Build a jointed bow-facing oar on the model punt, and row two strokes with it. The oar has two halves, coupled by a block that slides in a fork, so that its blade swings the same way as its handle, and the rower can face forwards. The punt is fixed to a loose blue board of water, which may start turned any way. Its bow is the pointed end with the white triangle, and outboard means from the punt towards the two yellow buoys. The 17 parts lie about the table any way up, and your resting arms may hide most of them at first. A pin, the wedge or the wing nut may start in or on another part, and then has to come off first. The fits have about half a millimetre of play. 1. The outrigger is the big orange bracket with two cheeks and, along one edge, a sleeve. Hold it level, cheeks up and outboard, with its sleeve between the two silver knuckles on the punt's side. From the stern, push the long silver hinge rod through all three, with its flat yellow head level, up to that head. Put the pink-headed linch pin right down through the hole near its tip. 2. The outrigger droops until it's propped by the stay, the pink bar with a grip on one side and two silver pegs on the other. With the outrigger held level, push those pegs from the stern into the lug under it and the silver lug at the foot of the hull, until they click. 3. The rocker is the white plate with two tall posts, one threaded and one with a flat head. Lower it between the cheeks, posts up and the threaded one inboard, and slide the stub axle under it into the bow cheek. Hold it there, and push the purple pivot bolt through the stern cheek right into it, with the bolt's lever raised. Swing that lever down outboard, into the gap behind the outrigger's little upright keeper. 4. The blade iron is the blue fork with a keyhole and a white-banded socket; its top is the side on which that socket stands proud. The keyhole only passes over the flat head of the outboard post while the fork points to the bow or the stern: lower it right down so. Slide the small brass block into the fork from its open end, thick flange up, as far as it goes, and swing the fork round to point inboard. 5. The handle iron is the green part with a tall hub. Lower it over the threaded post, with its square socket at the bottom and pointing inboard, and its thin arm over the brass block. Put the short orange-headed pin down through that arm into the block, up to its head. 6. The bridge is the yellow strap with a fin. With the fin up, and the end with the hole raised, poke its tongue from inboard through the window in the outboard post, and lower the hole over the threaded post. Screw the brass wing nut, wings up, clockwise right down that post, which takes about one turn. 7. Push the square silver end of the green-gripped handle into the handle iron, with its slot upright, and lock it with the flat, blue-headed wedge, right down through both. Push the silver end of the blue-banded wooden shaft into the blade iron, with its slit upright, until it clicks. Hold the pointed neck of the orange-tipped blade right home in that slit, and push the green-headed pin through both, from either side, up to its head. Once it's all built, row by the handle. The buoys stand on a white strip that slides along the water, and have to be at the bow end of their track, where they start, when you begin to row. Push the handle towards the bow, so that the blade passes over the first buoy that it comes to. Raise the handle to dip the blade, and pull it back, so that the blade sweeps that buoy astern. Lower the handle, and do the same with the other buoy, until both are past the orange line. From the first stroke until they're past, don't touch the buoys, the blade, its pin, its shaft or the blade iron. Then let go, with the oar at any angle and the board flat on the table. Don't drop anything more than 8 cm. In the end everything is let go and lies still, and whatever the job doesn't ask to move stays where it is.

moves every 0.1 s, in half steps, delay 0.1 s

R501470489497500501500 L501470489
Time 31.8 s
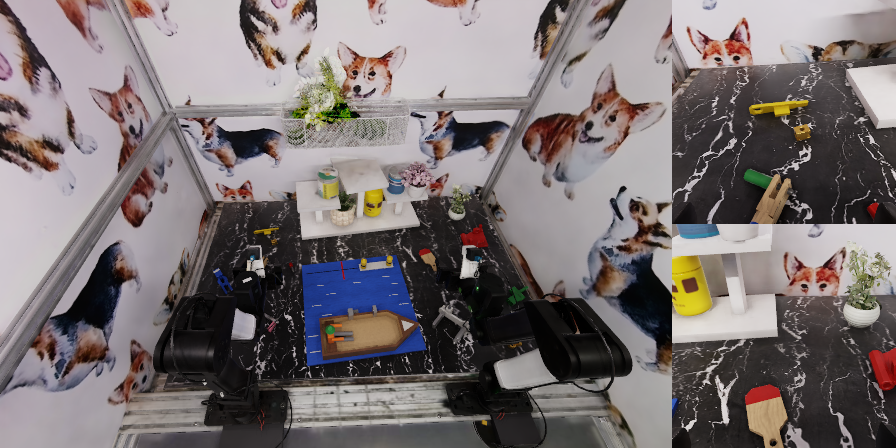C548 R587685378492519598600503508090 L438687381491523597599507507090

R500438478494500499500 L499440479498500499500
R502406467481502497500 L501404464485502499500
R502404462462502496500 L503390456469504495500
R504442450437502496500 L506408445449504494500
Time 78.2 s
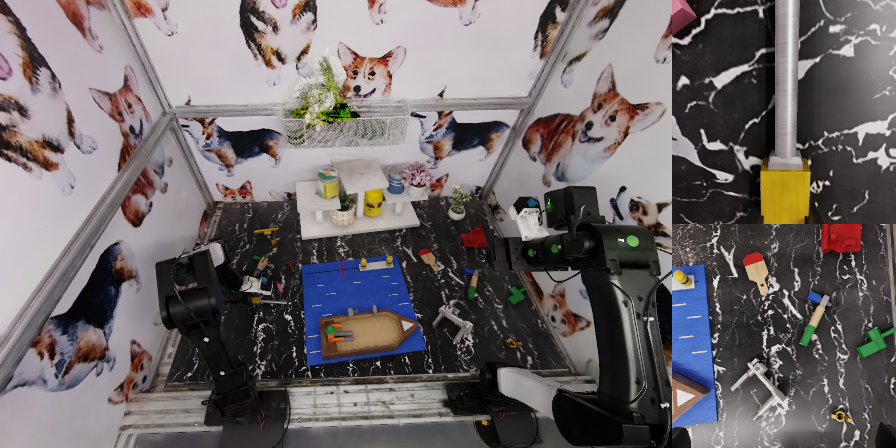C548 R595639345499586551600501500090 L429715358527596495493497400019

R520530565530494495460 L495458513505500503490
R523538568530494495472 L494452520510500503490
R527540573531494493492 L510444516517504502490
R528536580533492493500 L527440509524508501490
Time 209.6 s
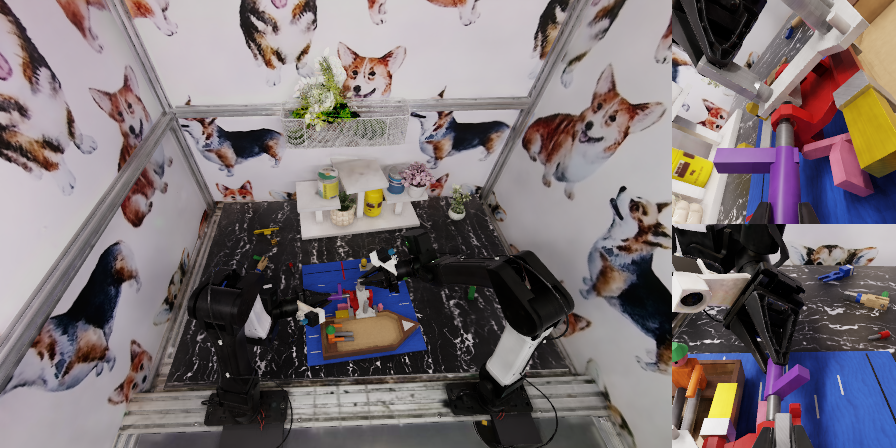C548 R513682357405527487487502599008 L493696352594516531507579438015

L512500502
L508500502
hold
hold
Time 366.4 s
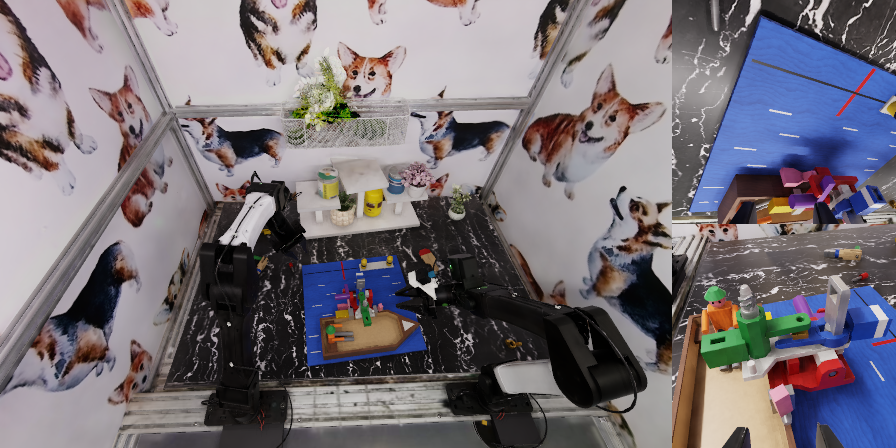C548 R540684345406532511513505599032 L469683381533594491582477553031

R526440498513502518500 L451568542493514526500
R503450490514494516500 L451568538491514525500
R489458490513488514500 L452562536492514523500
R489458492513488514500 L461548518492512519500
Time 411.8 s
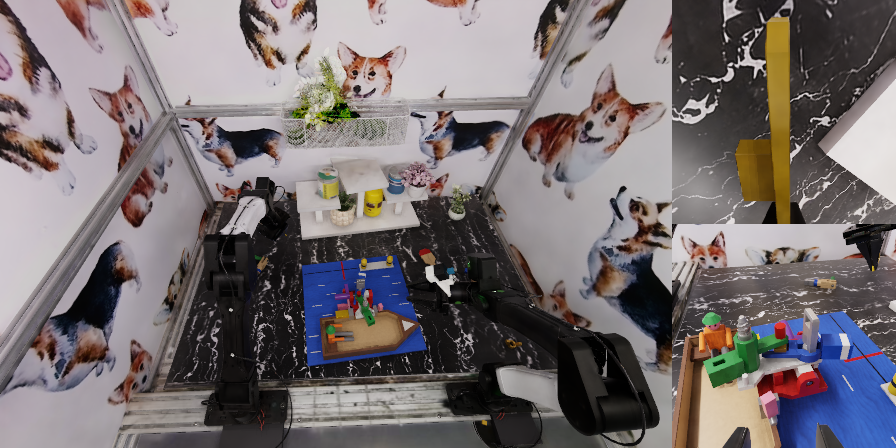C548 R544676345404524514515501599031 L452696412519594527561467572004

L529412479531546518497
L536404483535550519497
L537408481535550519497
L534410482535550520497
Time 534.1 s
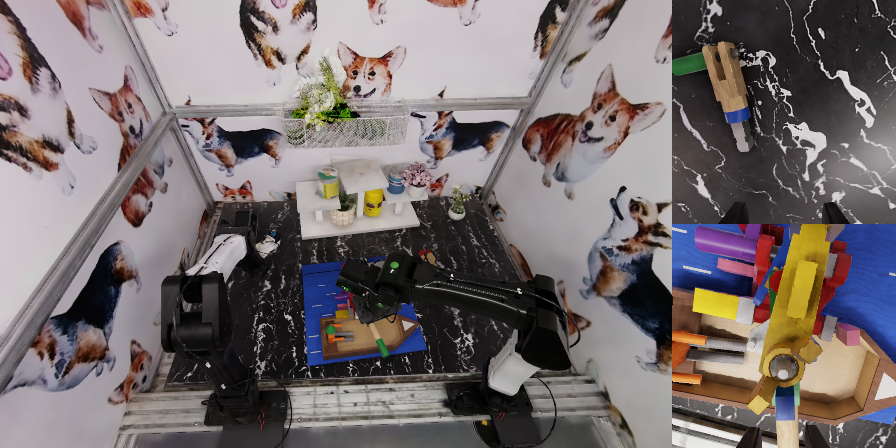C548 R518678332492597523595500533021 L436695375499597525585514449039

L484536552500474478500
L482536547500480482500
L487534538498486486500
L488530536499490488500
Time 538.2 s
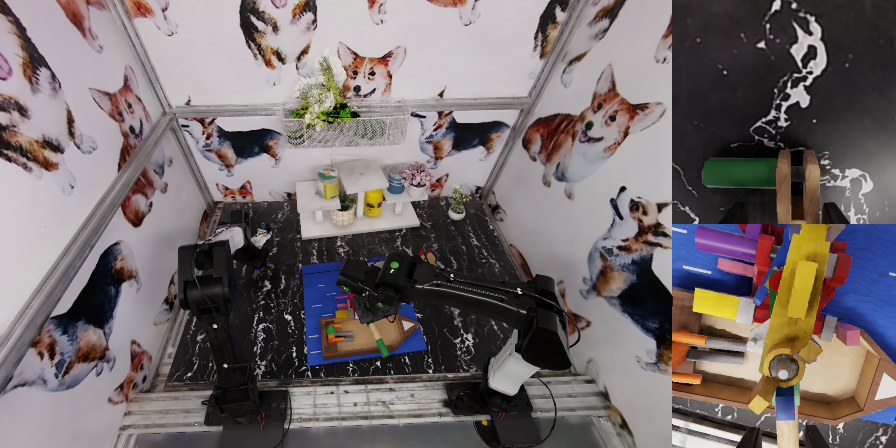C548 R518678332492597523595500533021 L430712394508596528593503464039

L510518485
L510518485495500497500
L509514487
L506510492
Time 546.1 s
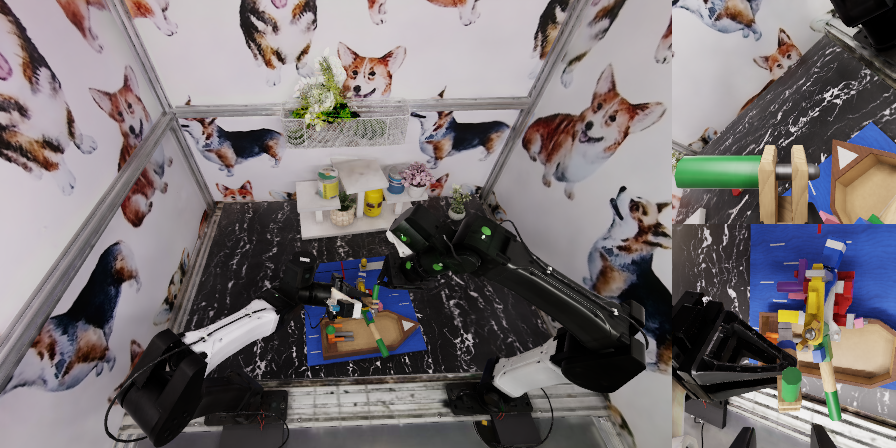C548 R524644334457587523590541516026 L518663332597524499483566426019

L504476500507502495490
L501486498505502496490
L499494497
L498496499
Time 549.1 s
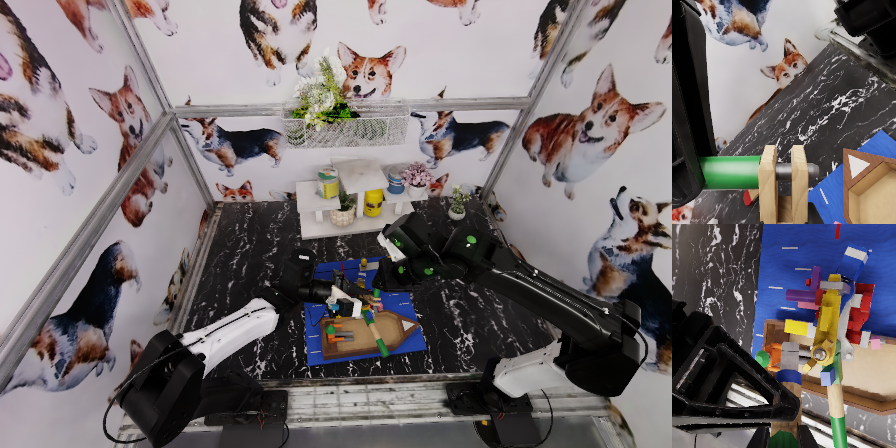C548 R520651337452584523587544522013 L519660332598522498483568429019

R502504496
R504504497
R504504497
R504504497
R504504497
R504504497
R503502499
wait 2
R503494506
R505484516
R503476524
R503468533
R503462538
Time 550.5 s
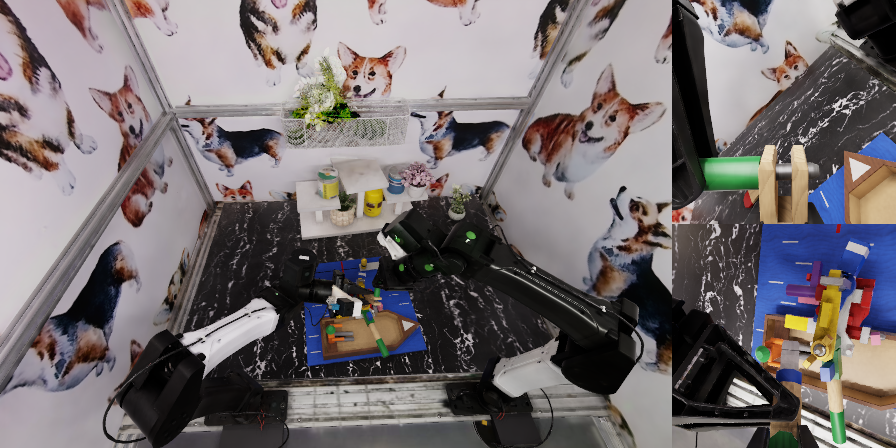C548 R521650337452586519587544523013 L519659332598521498484568428019

R503458542507502504490 L499508497
R503462538509504505490 L497512492
R502466535511506506490 L498516490502504505490
R502468535513508505490 L497518489500504504490
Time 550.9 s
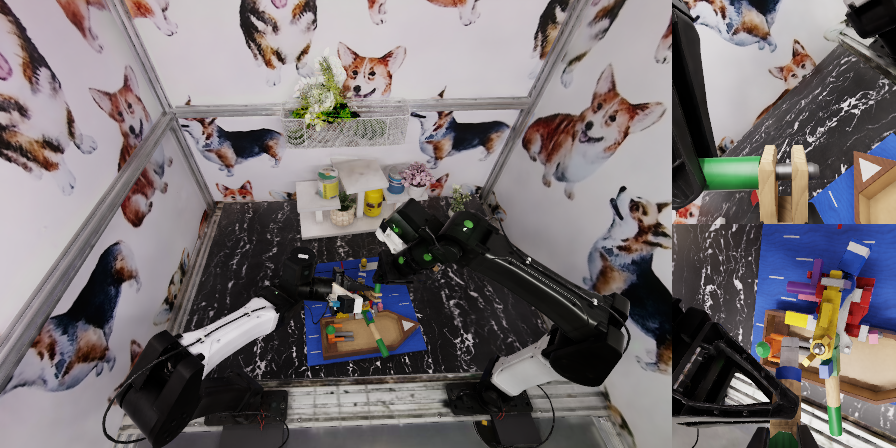C548 R521649338452587514587544524012 L520658333598520500486569429019

R502468535513510505490 L497518489497504505490
R504468536515510506490 L497518492495502504490
R503468538515510506490 L497516492495502504490
R504468536515510506490 L497516492495502504490
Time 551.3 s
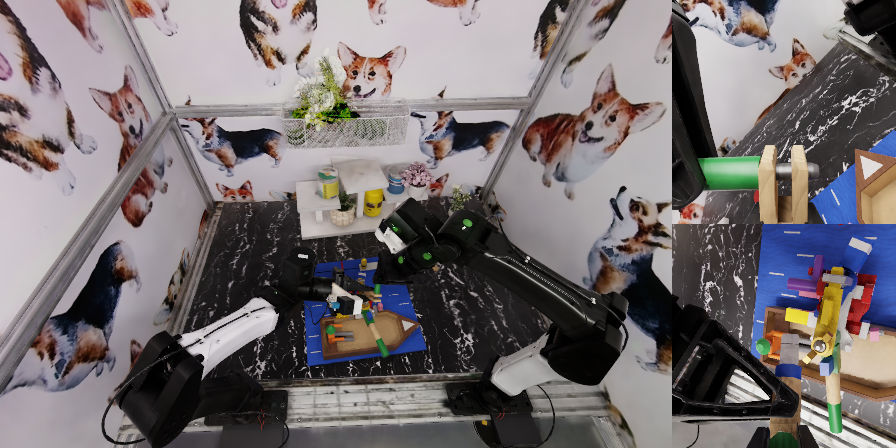C548 R520648338452587514587544525012 L519657334598520501486571431019

R503472533513510505490 L497518492494502503490
R503474533513512505490 L497520492493504505490
R503476533513512505490 L497520492493504505490
R503476533513512505490 L497520492493504505490
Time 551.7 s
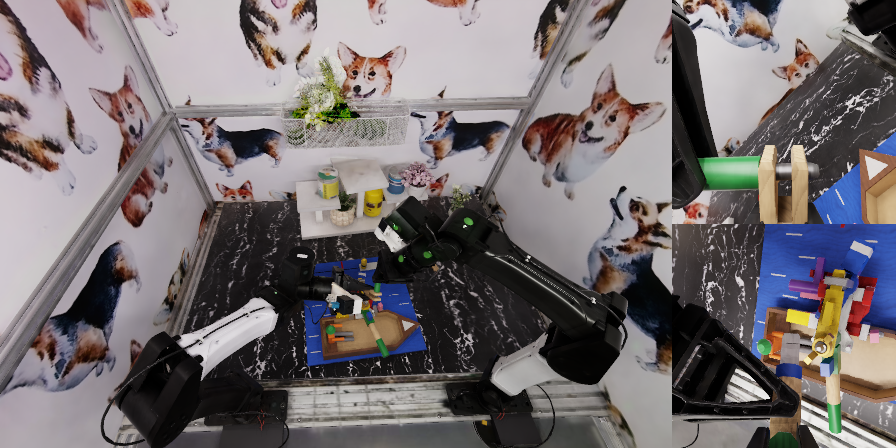C548 R520648338452587514586544525012 L519657334598519501487572431019

R504478531513512505490 L498522490493504505490
R504480531513512505490 L498524490491504504490
R504480531513512505490 L497524489490504506490
R504480531513512505490 L497524489490504506490
R504480531513512505490 L498524487490504506490
R504480531513512505490 L498524487490504506490
R504480531513512505490 L498524487490504506490
R504480531513512505490 L497524489490504506490
R504480531513512505490 L498524487490504506490
R504480531513512505490 L498524487490504506490
R502484526512510504490 L498520490491504504490
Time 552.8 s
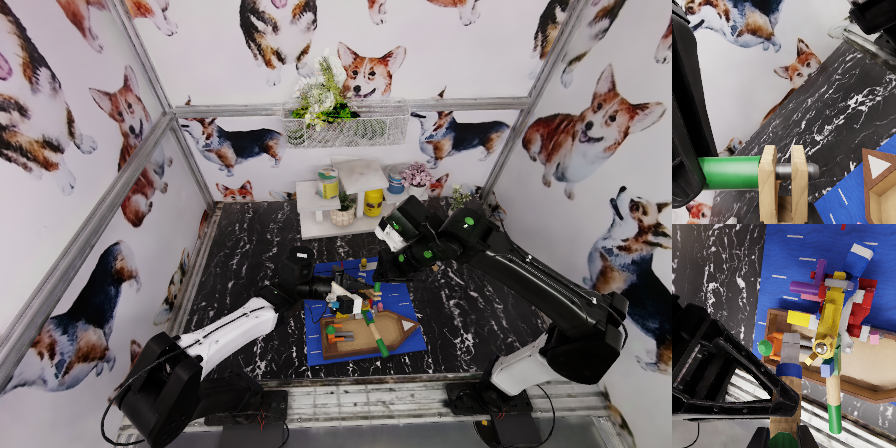C548 R520647338452587514586544525012 L519657334598519501487573432019

R502486522509508505490 L499516493494502503490
R502486522509508505490 L499516493494502503490
R501490516507506504490 L498512495494502503490
R502492510505504503490 L498510495495502502490
R501492512505504503490 L498510495495502502490
R501496507504504502490 L500506496
R499498502502502501490 L499504497497502501490
hold
L499504497
L500504496
L500504496
L500502496
L500504496
L501504494
L501502494
L500504496
L500504496
L500504496
L500504496
L500502496
R499498502506502501490 L500502496
R500496500510502498490 L502502496
R500496500513500500490
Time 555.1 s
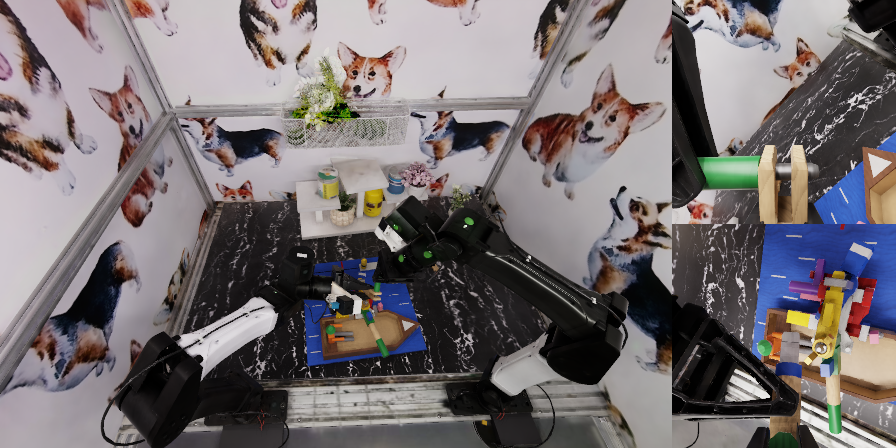C548 R520647338452587516587543525012 L519657334598520501486573433018

R500496500514498498490
R494510490504492497490 L503488506
R490524484494488495490 L502486513502494496490
R486530479488482498490 L503486515502492496490
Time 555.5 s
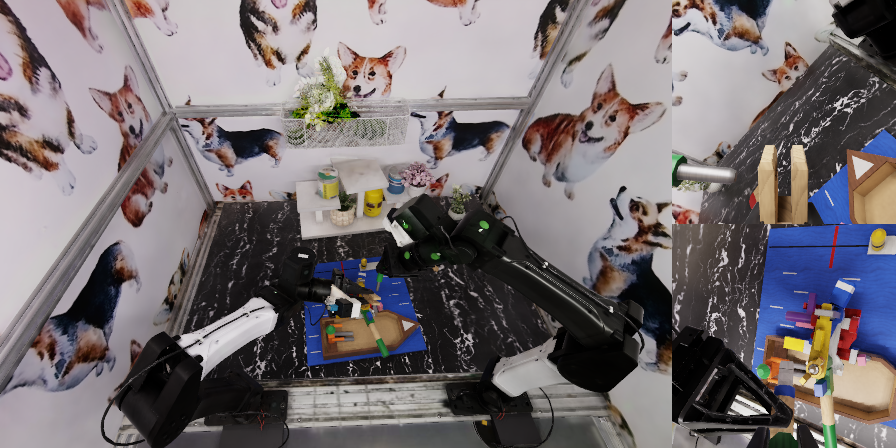C548 R522643342452583529587542525012 L519659332598521497483570431018

R487530477487476500490 L503488515502492496490
R484528474487470504490 L504488513504494497490
R485522472487468507490 L502492513504494497490
R482518466487470507490 L502496510
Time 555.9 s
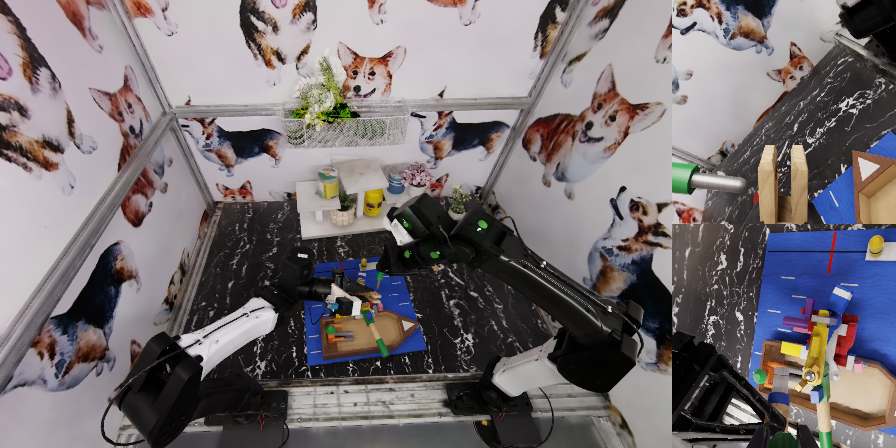C548 R523644344450582528586543527012 L519657333598520499485571431018

R481518463487472504490 L501496507
R479520462486474502490 L501500503
R480524465485478499490
R482524466485480499490
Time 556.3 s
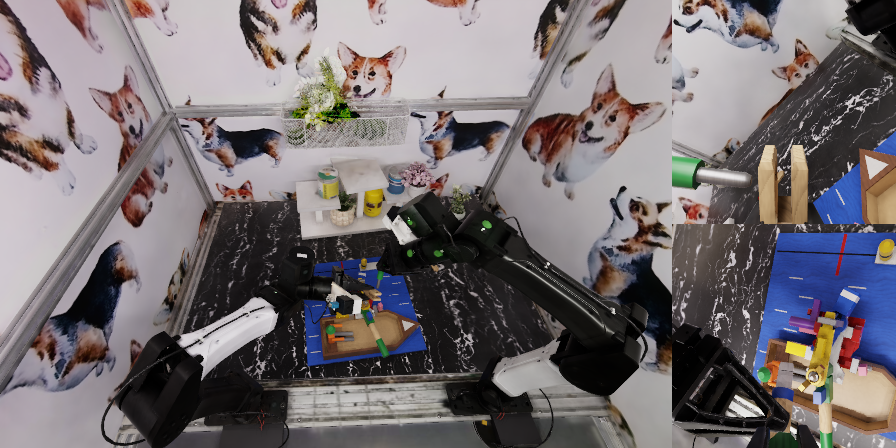C548 R522643343447581526584545531012 L519657334598519501486572432018

R484524469485482499490
R488522476488486498490
R491520482489490499490
R493518483488494498490
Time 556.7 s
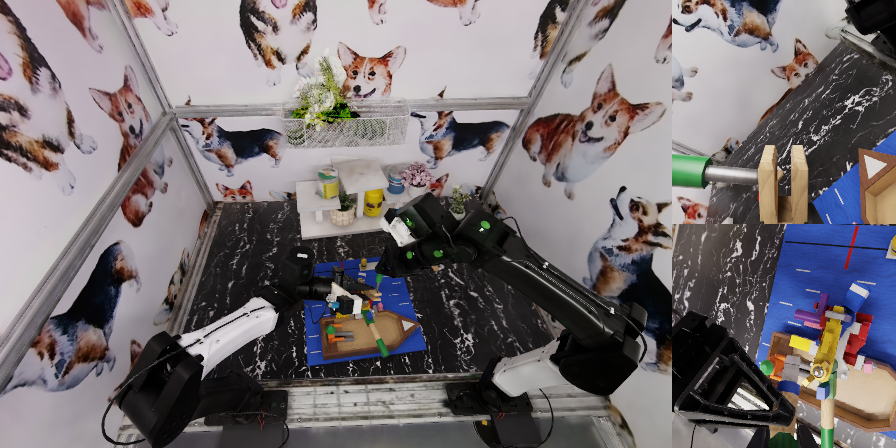C548 R522644342446581523582545534012 L519658334598520500486571431018

R495516484489496499490
R494512486489496499490 L499492502
R498508487491498500490 L501490503
R498508487494498499490 L501490503505500498490
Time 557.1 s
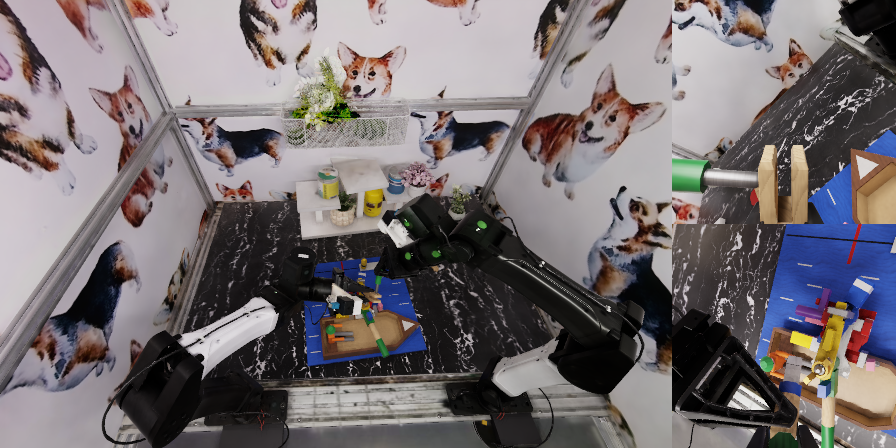C548 R521645341446582521582546534012 L519659333598521499484569430019

R498506490494498499490 L503488504506500497490
R498504490 L502486505506500497490
R497504492 L502486505506498497490
R499504493 L502486505506498497490
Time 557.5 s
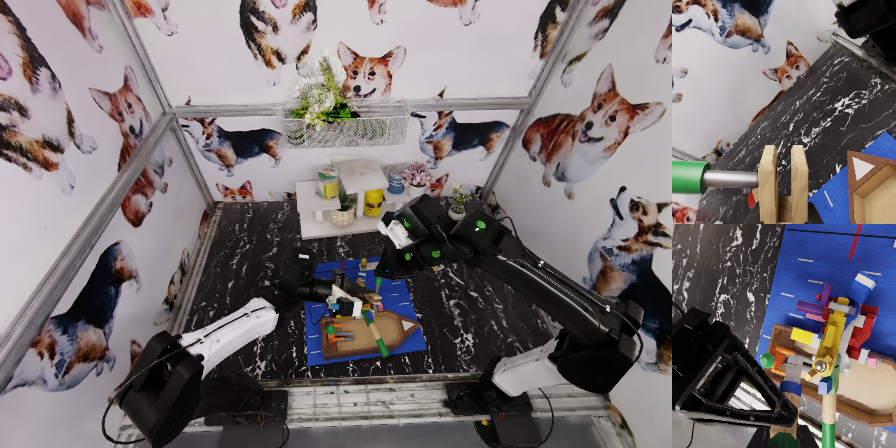C548 R521645341446582520582546534012 L519659332598521498483569430019

R498502495 L502488505505498496490
R498502495 L502488505505498496490
R498502495 L502488505505498496490
R496502495 L502488505
R496502495 L502488505
R496502495 L502488505
R497502496 L502488505
R498502495 L502488505
R497504494 L500490504
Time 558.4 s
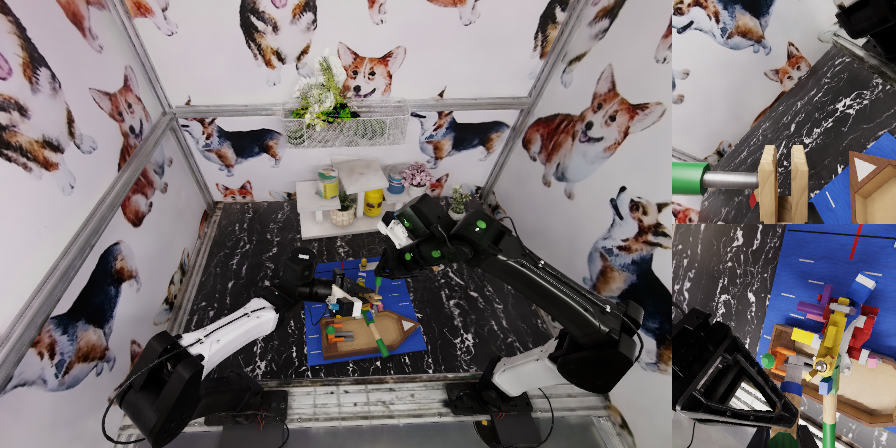C548 R521645341446582520582546534012 L519658332598520498484570430019

R497504494 L500490504
R498504495 L500490504
R498506495 L500492504
R499506493 L501494503
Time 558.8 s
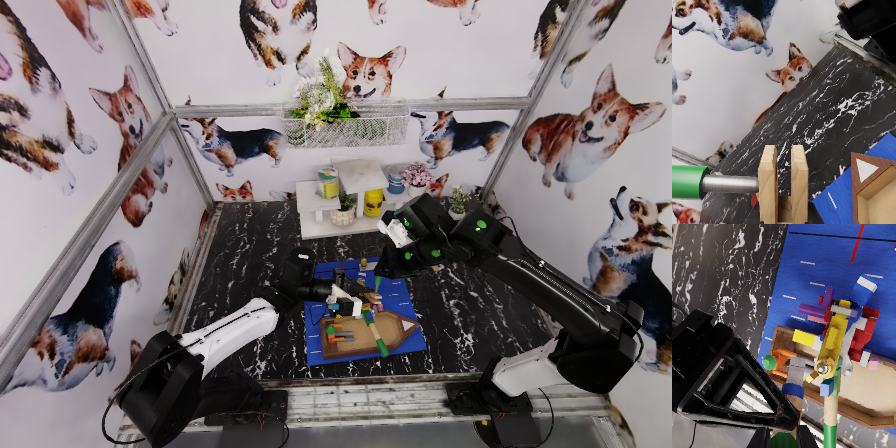C548 R521645341445581520581546535012 L519658332598520498484570431019

R499508493 L501494503
R500508491 L501496503
R500508491 L499496502
R500510491
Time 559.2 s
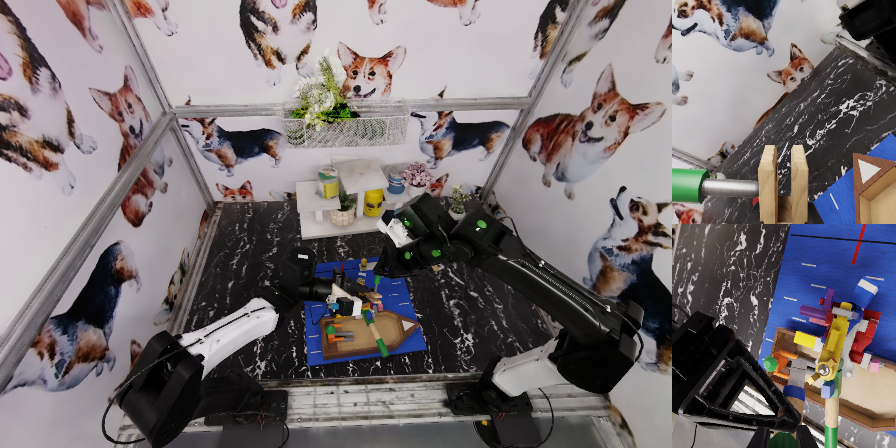C548 R521644341445581521581547535012 L520658332598519498485571431019

R500510491
R500510491
R501510489
R501510489
R501510489
R504498502496500498490
R504488513
R504476522498500499490
R506470528 L499504497
R527466521509486505490 L498510495495502506490
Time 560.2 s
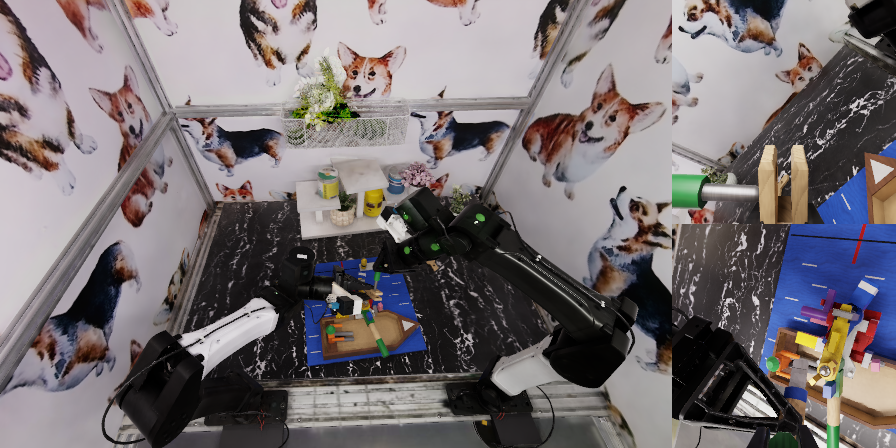C548 R520643343445582517581548533012 L520655334599517501488574434019

R550460517517474511490 L497516492492504507490
R563486522526466516490 L497506496477496513490
R569512527532462517490 L496498503464490517490
R562532532540462519490 L498498517450482521490
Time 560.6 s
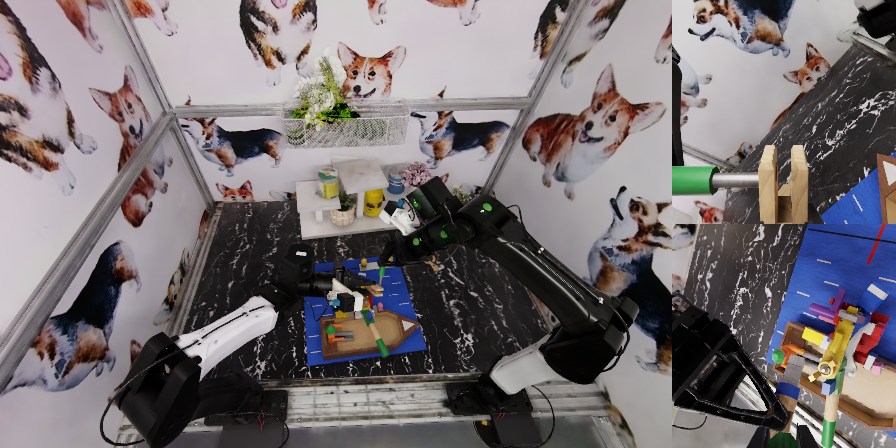C548 R527644344437578507572555542012 L520650336598517505491574433019

R544532546551460524490 L499512527442480524490
R530520559561462530490 L498550535431480529490
R526512563568464534490 L498574542424478533490
R524508567574466535490 L498586546423476534490
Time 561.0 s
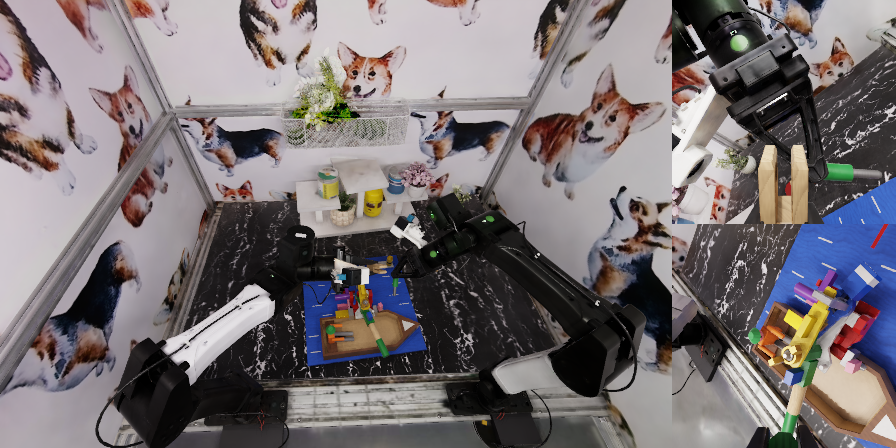C548 R533657346428569499557560556012 L521641344597520514498563422019

R526510566577468534490 L497584544424476533490
R526510566579472530490 L497580541427474532490
R526510566582474529490 L497580541428474530490
R526512566583478528490 L497582541430472531490
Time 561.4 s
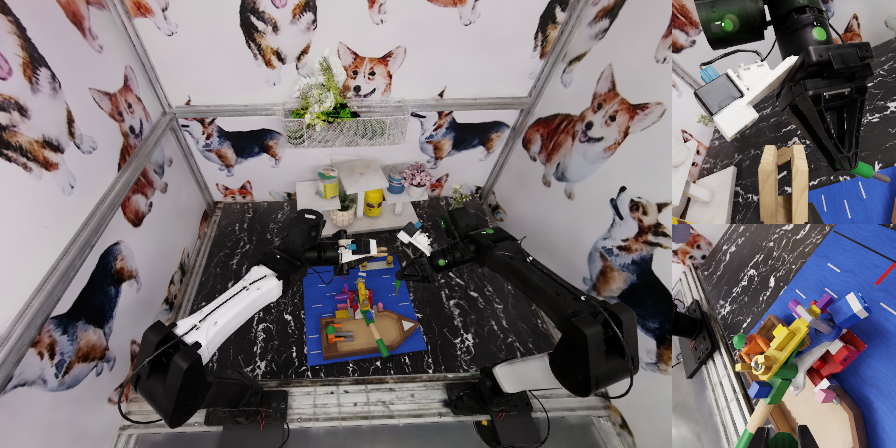C548 R537665351417555500538557573012 L522641354593531522506544410019

R528518567582480525490 L494584542430472531490
R529522569580484524490 L494584542431470529490
R529526569579486521490 L492584541431470529490
R531526566580488519490 L493586539431468529490
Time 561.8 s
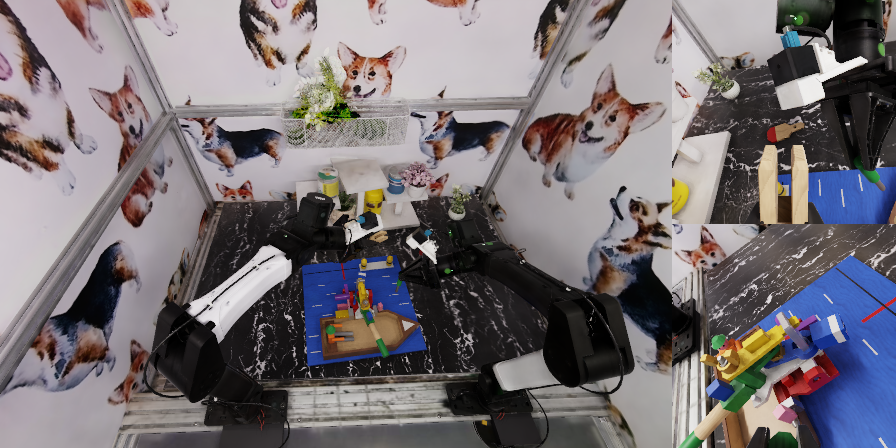C548 R540673355409541503522543587012 L523641365586542529519526405019

R531524566581490518490 L491586538431468529490
R532524564582494516490 L491588538432466530490
R533524562582496516490 L489592537432466530490
R526508554568500508490 L489600535434464531490
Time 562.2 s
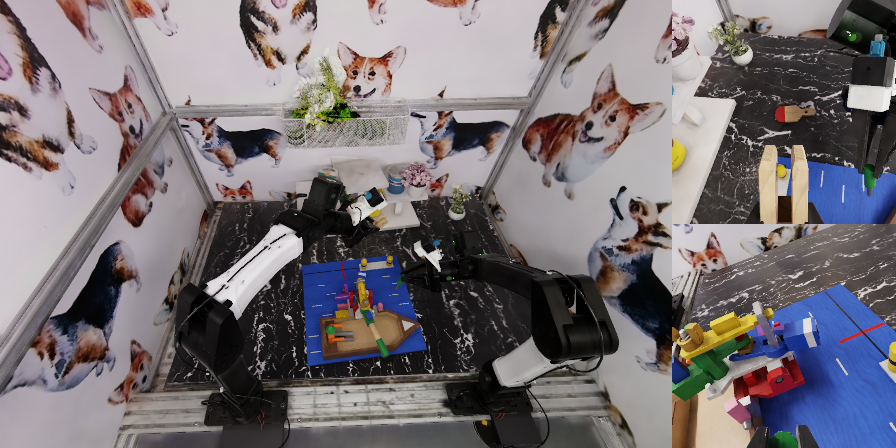C548 R543681359404527506513524596012 L525641376578552535535509407019

R520490549555502502490 L488606532434464531490
R514476541544506498490 L486618527436462532490
R515480537534508495490 L486624522437462530490
R515486535526510493490 L485636510439462531490
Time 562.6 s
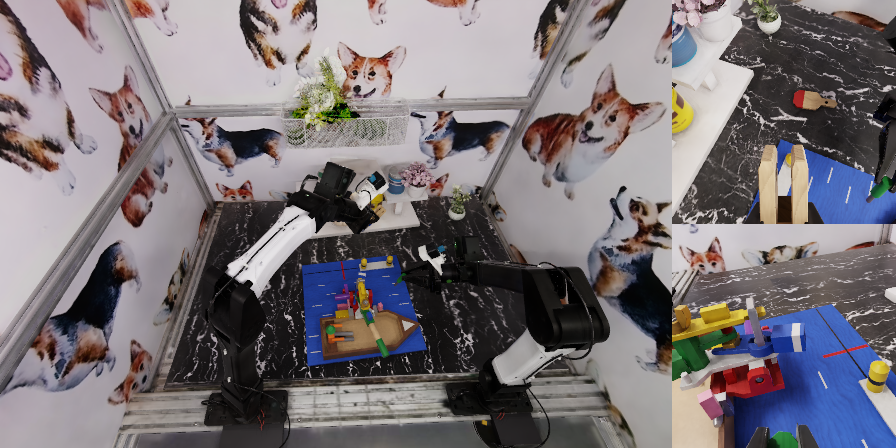C548 R544681361402521507510510599012 L525645386567563539554496416019

R516490533523510491490 L487640502440462532490
R515492528518510491490 L489646490443460531490
R510492523514508491490 L489646483445460532490
R507492517510506494490 L491648470448460531490
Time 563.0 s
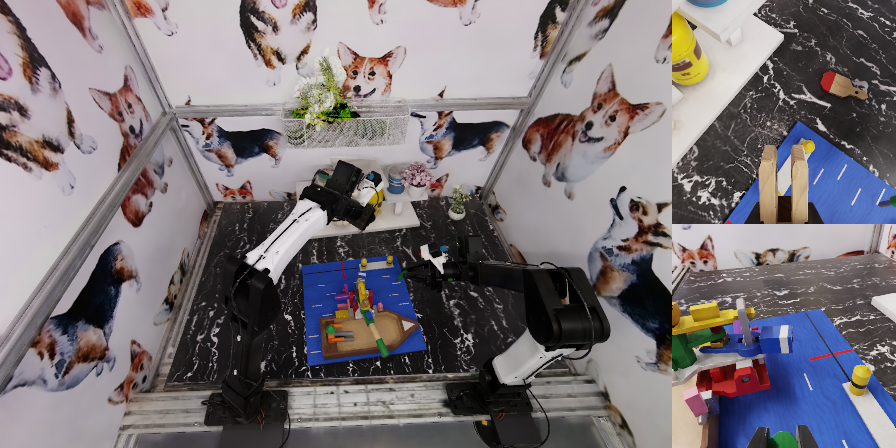C548 R546681364403522511512504599012 L524656392552574541571488431019

R502492513507504495490 L488646467450458530490
R503494508 L485648465454456532490
R501496503 L482648461456456533490
L482628461462468530490
